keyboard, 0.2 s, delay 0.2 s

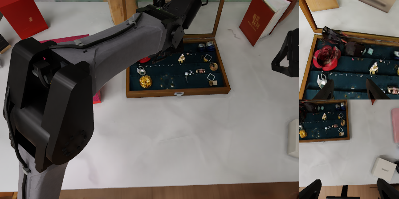R 271 254 217, 0 90 44, 100 0 0, 92. L 37 430 443, -3 76 65, 99 -7 13, 54. Camera 559, 0 87 49, 100 0 0

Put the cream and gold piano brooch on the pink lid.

L> d24 f8 w11 i1 e2 j1 x1
